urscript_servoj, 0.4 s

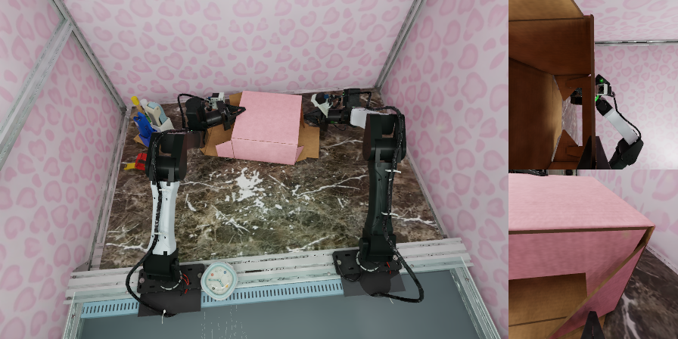R joints -6 143 103 -10 -65 -50, 563 -209 49, 37 88 -32, 93 -37 5, 0. L joints -10 145 97 49 63 -90, 557 44 124, 28 -96 1, 0 1 100, 2. Camera -164 39 869, 52 -2 -85, -8 -100 -3
servoj([-0.1075, 2.4914, 1.7958, -0.1685, -1.1388, -0.8786]) # right
rq_move(255) # right
servoj([-0.1805, 2.5362, 1.6972, 0.8504, 1.1032, -1.5785]) # left
rq_move(248) # left

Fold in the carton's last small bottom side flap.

servoj([-0.0295, 2.5155, 1.8071, -0.1210, -1.1605, -0.8187]) # right
servoj([-0.1942, 2.5568, 1.6737, 0.8023, 1.1217, -1.5723]) # left
rq_move(255) # left
